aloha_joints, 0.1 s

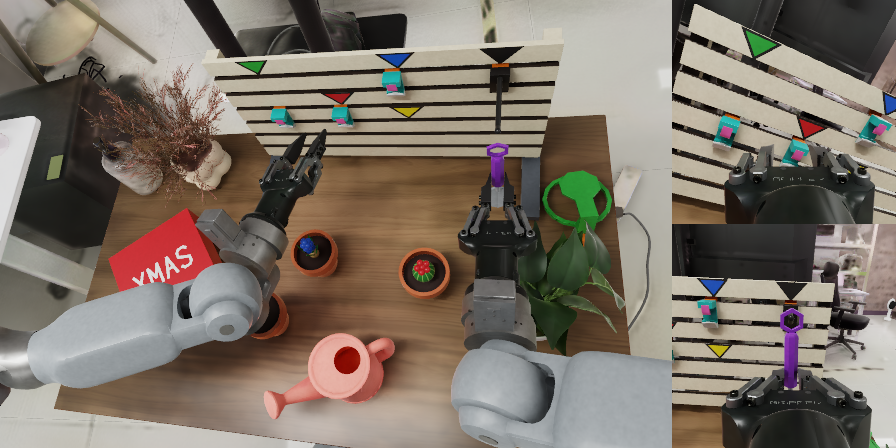R joints 1 30 -88 129 63 20 76, 488 -208 223, 97 -2 -24, -2 -100 4, 16. L joints 31 -42 45 -113 -72 -22 -49, 577 74 210, 96 -22 -18, -14 -91 39, 43. Camera 162 -186 857, 36 28 -89, 11 -96 -26
[0.546, -0.739, 0.791, -1.964, -1.248, -0.381, -0.849, 0.42, 0.024, 0.526, -1.534, 2.257, 1.095, 0.351, 1.334, 0.16]

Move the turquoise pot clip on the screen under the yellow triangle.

[0.550, -0.724, 0.830, -1.938, -1.115, -0.360, -0.933, 0.43, 0.014, 0.544, -1.522, 2.250, 1.108, 0.372, 1.351, 0.00]
